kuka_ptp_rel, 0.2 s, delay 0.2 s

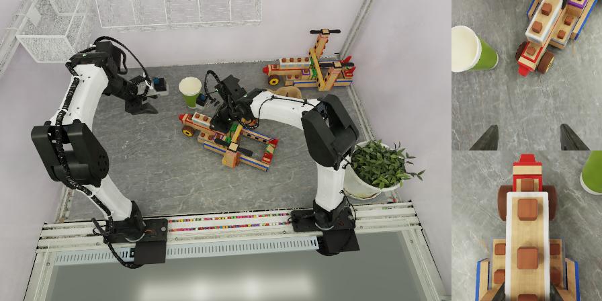R joints 40 111 79 -26 -14 -20, 347 36 96, 25 52 -81, 90 -44 -1, 31. L joints 1 99 93 -71 30 88, 365 225 204, 20 -48 -85, -98 -4 -20, 52. Camera -163 7 844, 47 -1 -88, -6 -100 -2

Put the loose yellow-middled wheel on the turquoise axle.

R: PTP_REL {A1 0.02, A2 -0.01, A3 0.12, A4 -0.11, A5 -0.01, A6 0.04}
R: GRIP(0.0)
L: PTP_REL {A1 -0.01, A2 0.31, A3 0.49, A4 -0.49, A5 0.03, A6 0.09}
L: GRIP(51.9)
